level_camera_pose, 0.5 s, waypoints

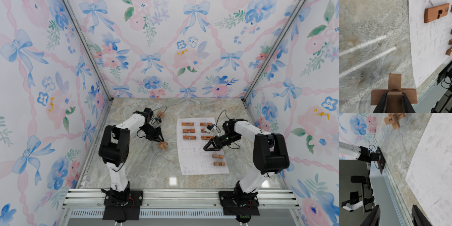R 211 749 348, -87 43 -25, 36 89 29, 41. L -47 804 431, 59 79 -16, 77 -61 -16, 17. Camera 879, 0 78 63, 100 -1 0
R553687337413543475536589529041 L488701358559579484577439484017

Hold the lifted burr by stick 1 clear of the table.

R547685337408532476532595505041 L498694356550586489561457433004
